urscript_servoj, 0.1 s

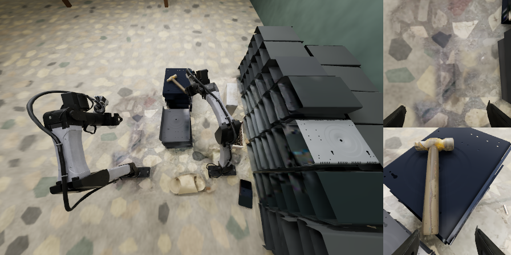R joints 18 121 124 -44 -14 -10, 536 -88 270, 62 48 -63, 59 -81 -3, 62. L joints 12 77 98 -85 5 12, 273 358 309, 46 1 -89, 0 -100 -2, 92. Camera -25 -86 853, 41 -1 -91, -2 -100 1
servoj([0.3208, 2.1157, 2.1662, -0.7612, -0.2527, -0.1798]) # right
rq_move(83) # right
servoj([0.2171, 1.3495, 1.7138, -1.4768, 0.0924, 0.2114]) # left
rq_move(0) # left

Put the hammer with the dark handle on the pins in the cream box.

servoj([0.3334, 2.1671, 2.2555, -0.7552, -0.2776, -0.2001]) # right
rq_move(84) # right
